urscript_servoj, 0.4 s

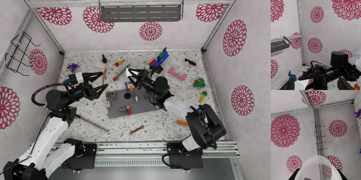R joints 30 94 45 55 -25 103, 366 -2 275, 55 83 9, -10 17 -98, 42. L joints -12 58 37 43 52 -16, 258 110 393, 39 -89 23, -91 -40 -3, 61. Camera -42 -35 905, 44 1 -90, -1 -100 -2
servoj([0.5294, 1.6493, 0.7866, 0.9578, -0.4422, 1.8051]) # right
rq_move(140) # right
servoj([-0.2141, 1.0194, 0.6456, 0.7558, 0.9028, -0.2772]) # left
rq_move(87) # left

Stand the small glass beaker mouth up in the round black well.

servoj([0.5063, 1.5732, 0.6329, 1.1679, -0.6107, 1.9336]) # right
rq_move(152) # right
rq_move(88) # left
